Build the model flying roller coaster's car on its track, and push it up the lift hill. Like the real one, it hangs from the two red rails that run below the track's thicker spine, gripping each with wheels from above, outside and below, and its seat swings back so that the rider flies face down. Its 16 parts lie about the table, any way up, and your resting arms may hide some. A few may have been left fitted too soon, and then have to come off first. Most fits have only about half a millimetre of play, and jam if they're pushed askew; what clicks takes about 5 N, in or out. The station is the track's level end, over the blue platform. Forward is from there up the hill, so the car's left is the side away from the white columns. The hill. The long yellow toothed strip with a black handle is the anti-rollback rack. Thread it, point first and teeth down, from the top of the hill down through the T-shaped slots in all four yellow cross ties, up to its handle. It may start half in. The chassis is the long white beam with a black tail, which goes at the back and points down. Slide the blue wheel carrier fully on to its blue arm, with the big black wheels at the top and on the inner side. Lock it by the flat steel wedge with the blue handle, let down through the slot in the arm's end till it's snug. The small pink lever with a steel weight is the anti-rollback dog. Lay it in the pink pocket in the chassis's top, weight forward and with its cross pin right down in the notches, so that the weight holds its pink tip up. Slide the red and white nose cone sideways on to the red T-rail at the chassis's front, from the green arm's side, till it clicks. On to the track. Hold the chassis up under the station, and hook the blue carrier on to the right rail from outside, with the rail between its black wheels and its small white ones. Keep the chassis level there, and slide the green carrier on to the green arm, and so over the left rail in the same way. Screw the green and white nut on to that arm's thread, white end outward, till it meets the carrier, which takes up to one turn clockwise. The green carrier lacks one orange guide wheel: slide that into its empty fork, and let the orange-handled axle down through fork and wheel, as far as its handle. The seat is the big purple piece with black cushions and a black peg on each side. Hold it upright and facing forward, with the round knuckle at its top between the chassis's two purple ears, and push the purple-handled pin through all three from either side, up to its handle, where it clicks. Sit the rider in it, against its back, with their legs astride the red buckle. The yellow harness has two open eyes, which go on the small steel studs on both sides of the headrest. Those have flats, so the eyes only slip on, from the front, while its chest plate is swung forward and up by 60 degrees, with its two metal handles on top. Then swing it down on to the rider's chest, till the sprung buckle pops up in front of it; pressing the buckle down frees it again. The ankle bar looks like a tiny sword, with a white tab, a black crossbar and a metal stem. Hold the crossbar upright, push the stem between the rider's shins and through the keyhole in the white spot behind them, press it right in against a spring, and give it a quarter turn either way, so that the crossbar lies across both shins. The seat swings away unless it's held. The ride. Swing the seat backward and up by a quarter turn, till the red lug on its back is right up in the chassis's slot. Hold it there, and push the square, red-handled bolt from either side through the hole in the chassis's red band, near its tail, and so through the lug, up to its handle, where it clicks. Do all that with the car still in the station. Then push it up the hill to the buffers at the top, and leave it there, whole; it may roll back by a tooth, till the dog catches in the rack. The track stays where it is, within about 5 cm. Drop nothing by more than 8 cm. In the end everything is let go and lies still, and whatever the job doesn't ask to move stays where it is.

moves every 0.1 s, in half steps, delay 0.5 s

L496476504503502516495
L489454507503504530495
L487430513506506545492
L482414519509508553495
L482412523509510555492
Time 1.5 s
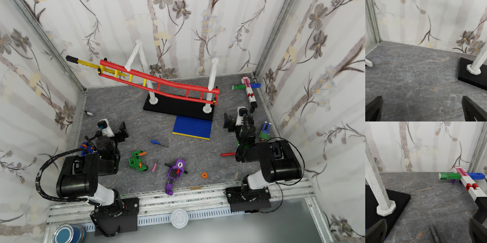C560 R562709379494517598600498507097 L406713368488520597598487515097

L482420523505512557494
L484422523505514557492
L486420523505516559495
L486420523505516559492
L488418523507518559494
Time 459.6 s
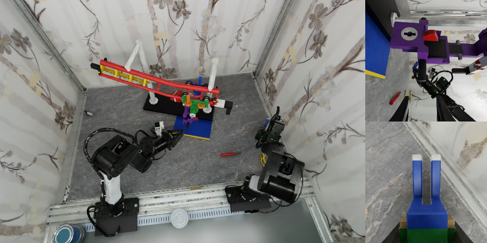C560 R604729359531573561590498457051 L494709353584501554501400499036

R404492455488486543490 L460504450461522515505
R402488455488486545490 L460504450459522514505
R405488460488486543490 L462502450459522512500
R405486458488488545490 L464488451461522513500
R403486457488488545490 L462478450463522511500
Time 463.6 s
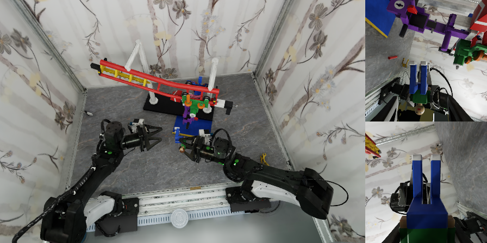C560 R491687327408511538501596473051 L472684338592520534511404527061

R486492499503500510490
R490492497503500508490
R496492500503502506490
R498492500503502506490
R498494500
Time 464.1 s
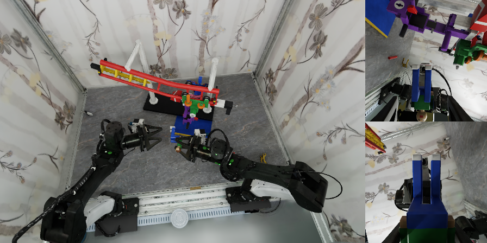C560 R487685327407505536495597474051 L472684338592520534511404527061

R498496502
hold
hold
hold
hold
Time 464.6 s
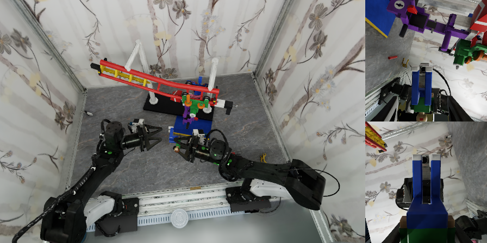C560 R486684326407503535493596474051 L472684338592520534511404527061

hold
hold
R502504498
R502508498
R502508498
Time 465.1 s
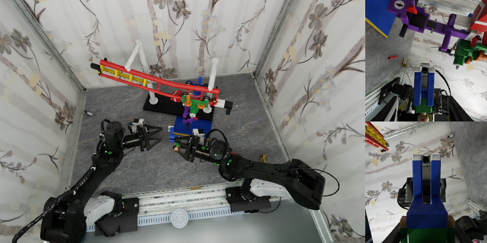C560 R486684327407501536492596475051 L472684338592520534511404527061

R502508498
R502508498
R500508498 L515500507504498500493
R502508498 L529502513506496503493
R502508498 L535500517508494503495
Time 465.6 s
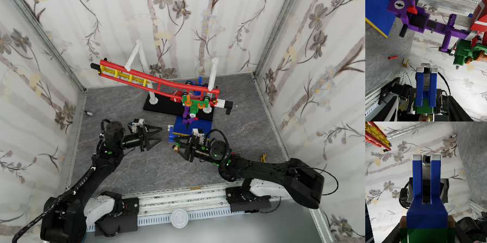C560 R486683327407499536490597476051 L472684338592520534511404527061

R502508498 L534494519510494501500
R502508498 L526490520510492499500
R502508498 L522490520508492499500
R502508498 L519488518508492499500
R502508498 L517488516506494497500
R500506500 L519490516506494497500
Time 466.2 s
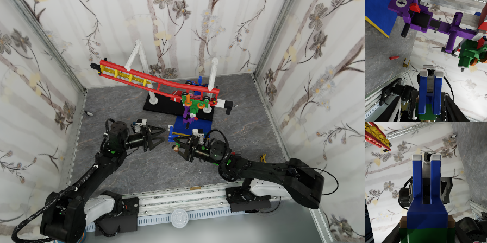C560 R486683327407499536490597476051 L476686339592522533513405527054

R500504500 L519492514504496496500
L519492512504496496500
L513488509504496496500
L507486507504496496500
L505486507504496496500
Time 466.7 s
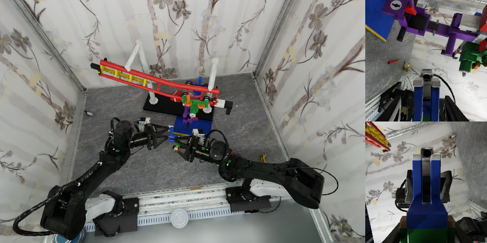C560 R486684327407500536490597476051 L479687341591522535514404525054

L506488505504496496500
L506488505
L506490505
L506490503
L506490503
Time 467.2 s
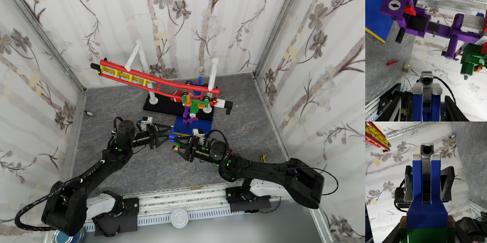C560 R486684327407500536490597476051 L481687342591522536514404525054

L506492503
L504490502
L504492502
L504492502
L506492503
L504492502
L504492502
L504492502
L504492502
L504492502
L504492502
L504496500
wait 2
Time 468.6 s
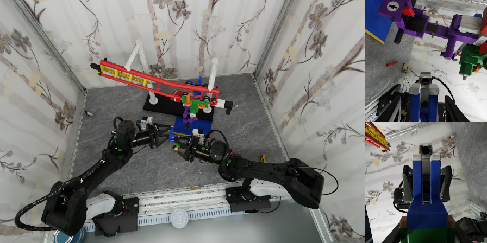C560 R486684327407500536491597476051 L481687343591522536513404524054

hold
hold
L502506500500500500488
L504512500500500500488
L502512500498500502472
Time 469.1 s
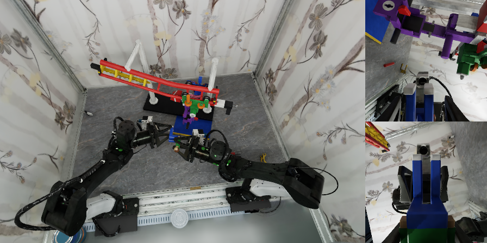C560 R486684327407500536491597476051 L482686343591520537512403523054

L502510500498500500478
R500504498 L500506498500500500487
R500504498 L500506498500500500487
R500502498 L500506498500500500487
R498502496 L500506498
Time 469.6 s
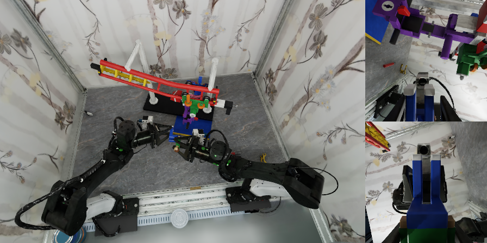C560 R486684327407500537490597476051 L482686343591520537512403523038

R498504496 L500506498
R500504498 L500506498
R500504498 L500506498
L500506498
R498502496 L500506498
R500502498 L500504498
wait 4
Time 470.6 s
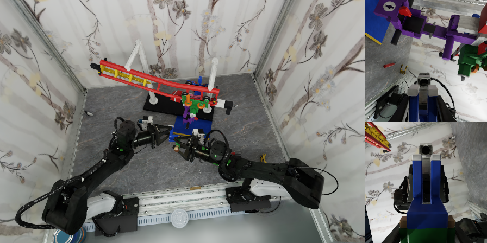C560 R486684327407500537491597477051 L482686343591520537512403523034

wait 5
R500500498500498500522
R500500498500498500522
R500500498500500500517
hold
hold
hold
R522500496
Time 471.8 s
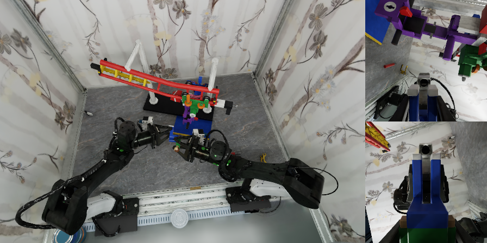C560 R486684327407500536491597476064 L482687343590520538512403523034

R543500488
R560500481
R564500480
R541508490 L495514514484500505490
R518518496497498492500 L490526527469498509490
R500522500495498490500 L487534539457496512490
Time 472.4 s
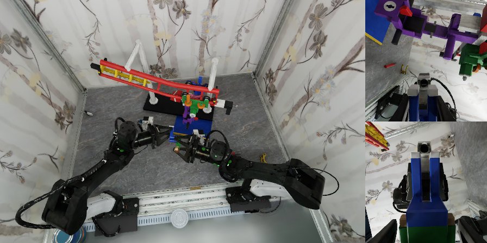C560 R488684325407500536491597476072 L483687343590520537512403523034

R498520504497498492500 L484530543453496512490
R498510504 L485530537449498510490
R498504504 L485534533445498509490
R500502504 L485536529443500507490
L486536527441500505490
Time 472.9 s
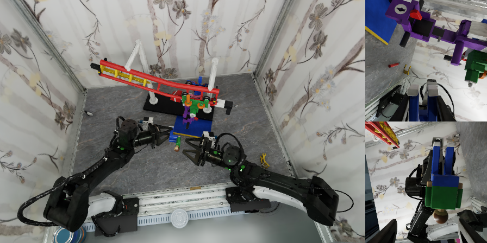C560 R497682322407497536488597477072 L481691346589528537516407533034

R500502504 L486534525440502501490
R500500504 L488534521440502501490
R500500504 L490530519438502499490
R500500504 L492526517438504497490
R510518527505506492485 L493522513442504495490
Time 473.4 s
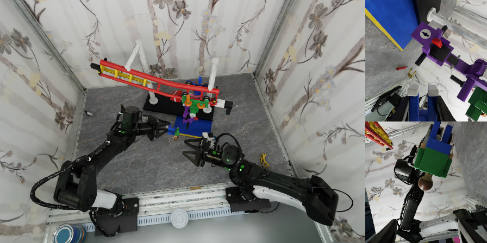C560 R496684322406500535491597476072 L479697355585543530520420556034

R520536550509510487485 L493520507444504493490
R525546562512512483492 L496514500450504494490
R525550560516510481485 L498512500450506494490
R523542556520506482485 L498510502452506494490
R521530554521506486491 L498508502452506494490
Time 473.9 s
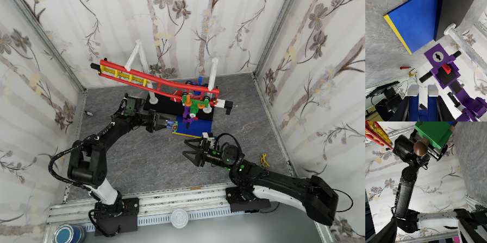C560 R497684322407500536491597476066 L476705365583553515521445581034

R521526556525506486493 L496510500452506496490
R521526554525504486493 L498508498450506496490
R521524554525506486500 L498506496452506496490
R513508537523502492500 L497502486458504494490
R507500531523500494500 L496500480462502495490
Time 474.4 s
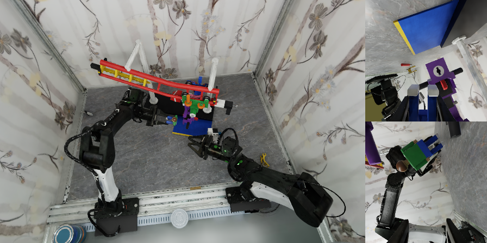C560 R502696335412513546502597477044 L476709370584555502522463590034

R508496529522500496500 L498498480464502495490
R509500533519502494500 L499496488466502495490
R507498531518502496500 L499496490468500493490
R504492526518502496500 L497496486470500493490
R502488524516502497500 L497494484470500493490
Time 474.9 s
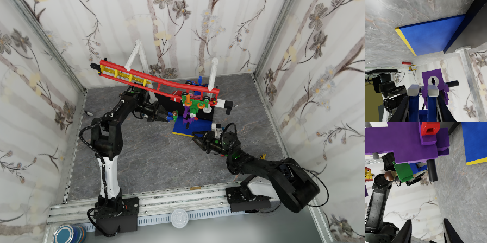C560 R507705346416519551512598483037 L476713374582556490525481595034

R502486524516502497500 L497492486472500494490
R504486526516502499500 L499492486474500494490
R504488528514502499500 L497494484474498494490
R500484526514502499500 L497494486474498494490
R496478522514500501500 L497492486476498494490
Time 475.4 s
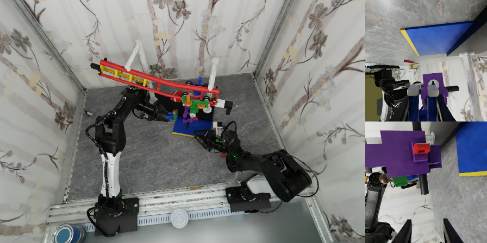C560 R509709350418521554516598486037 L476714376582555484526489596034

R494474518514500501500 L497490486478498494490
R497476516514500501500 L498490482480498494490
R497478514512500501500 L498490482481498492490
R497478514512500503500 L499490484483498492490
R497478514510500503500 L499490484483498492490
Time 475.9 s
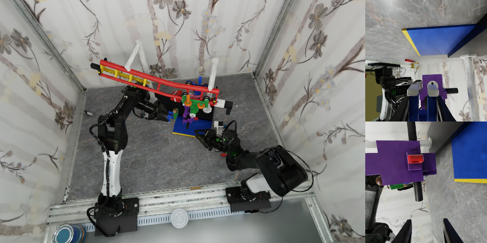C560 R510711352420522555518598488037 L477715377581555481527493596034

R497478514510500503500 L499490486483498492490
R497480514510500501500 L499490486483498492490
R497480514510500501500 L499490486483498492490
R497480514510500501500 L499490486483498492490
R497480514510500503500 L499492484483498492490
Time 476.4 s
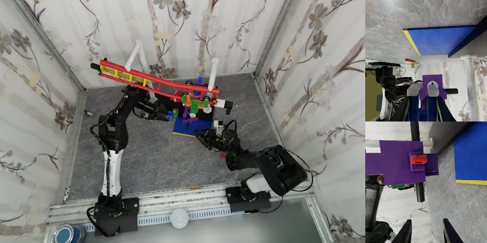C560 R510711352419521555518598489037 L476715377581555481527494596034

R497480514510500503500 L497494486484498495490
R497484512508500503500 L497492486484498497490
R497486510506500501500 L497494486484498497490
R497486510506500501500 L497494488486498497490
R497488508506500501500 L497494488486498497490
R497490508 L499494488486498497490
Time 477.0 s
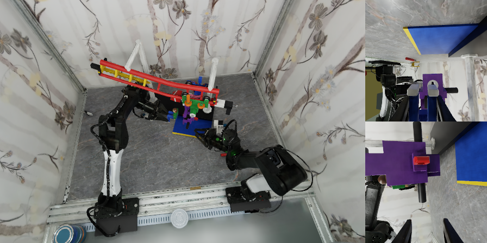C560 R510710353419520556518598490037 L477714376582554480527495596034

R497490508 L499494488486498497490
R499490508 L497494488486498497490
R499490508 L497494488486498495490
R499490508 L497494488486498497490
R497490506 L499494488486498497490
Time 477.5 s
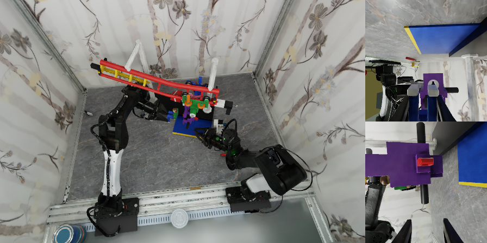C560 R510709353419520556518598491037 L476714376582553479527496596034

R497490506 L499494488486498497490
R497490506 L499496488486498497490
R497490506 L499494488486498497490
R482494519506498501500 L499496488486498497490
R471498528506498503500 L499494488488498497490
R467502529506498503500 L499494488488498497490
R470500523506498503500 L499496488486498497490
R472492518508498505500 L499496488488498497490
R474490518508500505500 L499496488488498497490
R479494514506502503500 L499496488488498497490
R483496513 L499496488488498497490
R485496515 L499496488488498497490
R484498517 L499496488488498497490
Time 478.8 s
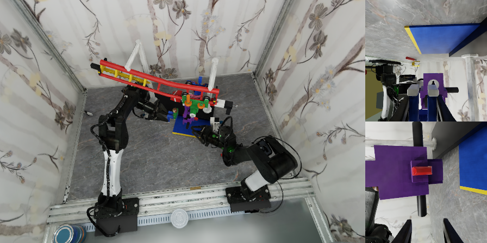C560 R505711358418519554518598492037 L476714376582553479527496596034

R485500515 L497496490488498497490
R489500509 L497498492490498497490
R493500505 L499500494492498499490
R496500504 L498502496
R496500504 L498502496
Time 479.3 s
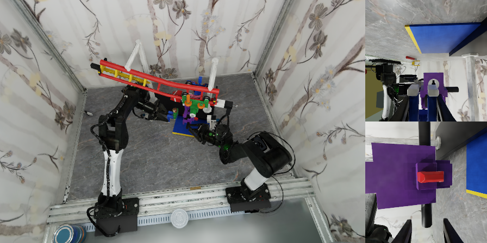C560 R502710360418518554518598494037 L477714376582552479527497596034

R496500504 L500502496
R498500504 L500502496
R498500504 L500502496
R498500504 L498502496
R498500504 L500502496
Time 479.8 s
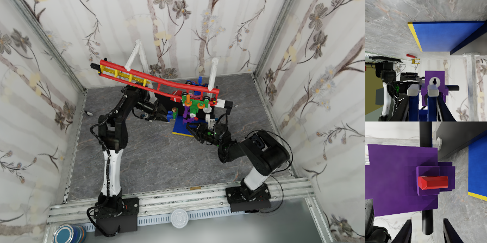C560 R501710361418518554518598495037 L476713375583551478526499597034

R498500504 L500502496
R498500504 L500502496
L500502496
L500502496
L500502496
L500502498
L500504498
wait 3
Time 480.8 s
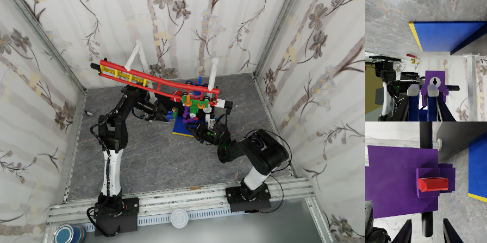C560 R501710361418517555517598495037 L476713375583551478526500597034

R498500500500500502464
R498500500500500500464
R500500500500500500485
R500500500500500500487
R500500500500500500487
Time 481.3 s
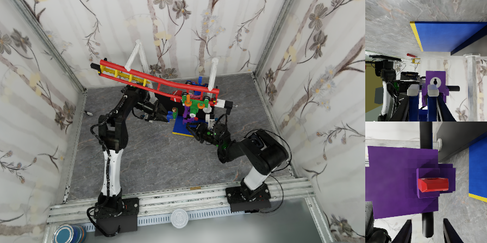C560 R501710361419517555517598495037 L476713375583551478526500597034

R500500500500498500487
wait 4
R508498499499500494490
R514498495497500488490
R512500495497500488490 L511498509500502498490
R510500495499500490490 L523496518
R506500499501498494490 L523494518
R506500499 L524486518504502496490
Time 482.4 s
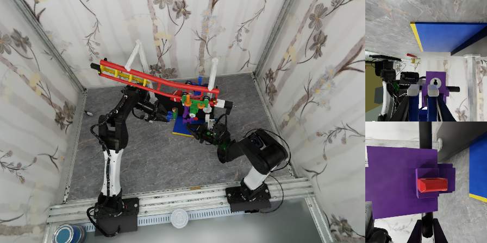C560 R500711361418517555517598495014 L476713375583551478526501597034

R506500497 L529480513505502494490
R506500497 L533478515505502494490
R506500497 L531482511504502496490
R504500496 L529486509
R504500496 L528486506
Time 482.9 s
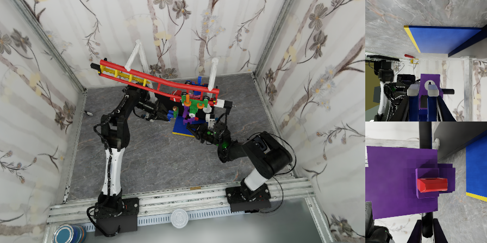C560 R501710361419521555521598494014 L477715378583550477525502597034

R504500496 L528484506
R504500496 L527484508506502497490
R504500496 L521486508506502497490
R504500496 L517488510508502497490
R504500496 L513488507508502499490
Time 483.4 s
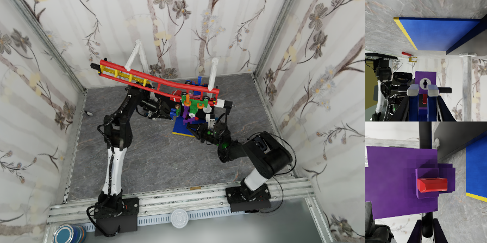C560 R501710361419521555521598494014 L481714379584549477525502597034

R504500496 L511488507508502499490
R504500496 L513488507510504497490
R504500496 L511488507510504497490
R504500496 L512488505508504499490
R502500496 L512488503508504499490
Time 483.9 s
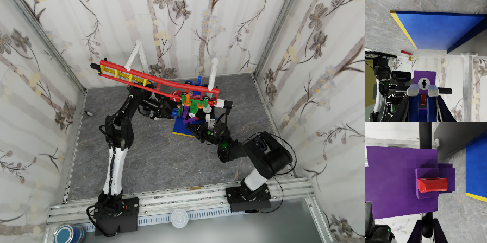C560 R501710361419521555521598494014 L483714379584548477525504597034

L512486503508504499490
L510488501508504499490
L510488501508504499490
L510488501508504499490
L512488501508504499490
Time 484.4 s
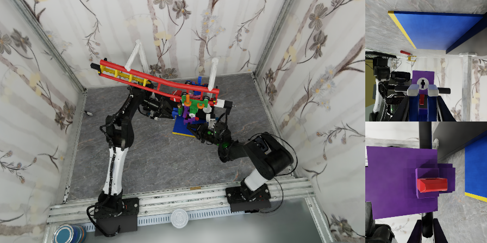C560 R502710361419522555521597493014 L483714380584548477525503597034

L510488501508504499490
L510488501508504499490
L512488501508504499490
L512488501508504499490
L512488501508504499490
L512488501508504499490
L510488501508504499490
L510490501508502499490
L506494501506502499490
L502496502
L502496502
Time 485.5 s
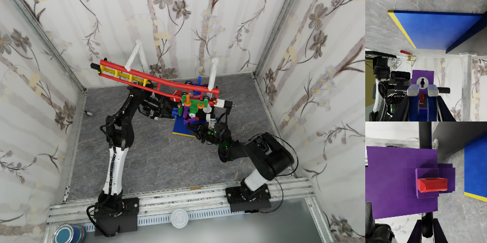C560 R502710361419522555522597493014 L483713380584548477525503597034

L502496502
L506496499
L510496495
L512496495
L516486495506500499490
